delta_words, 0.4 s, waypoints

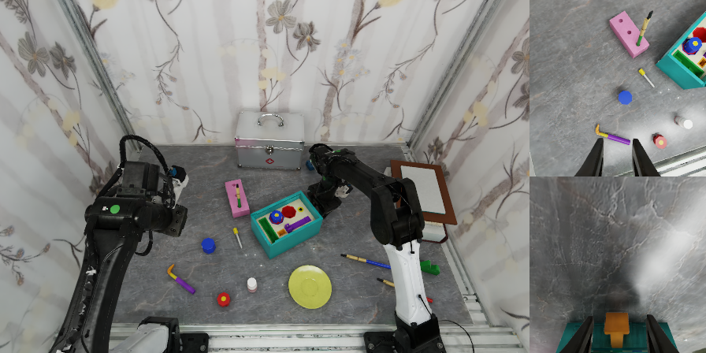R 184 850 536, -11 99 -8, 49 -1 -87, 49. L -211 617 369, 16 86 49, 95 1 -32, 27. Camera 881, 0 78 63, 100 0 0

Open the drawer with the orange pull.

R left 1 down 6 away 2 tipaway 0 open 1 L right 0 tipaway 0 open 1
